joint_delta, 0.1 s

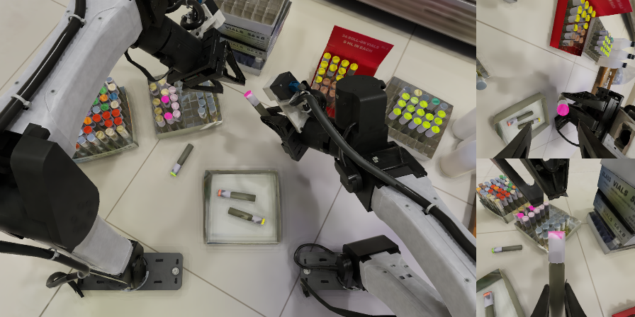R joints 14 60 28 -6 -33 -23, 268 -53 151, 52 69 -50, 80 -59 1, 13. L joints -15 100 91 -74 41 -11, 304 20 208, -7 -66 -75, -9 -75 66, 45. Camera 4 1 710, 31 1 -95, 0 -100 -1

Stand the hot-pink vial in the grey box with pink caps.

R503484495507474501494 L496490495507518490498
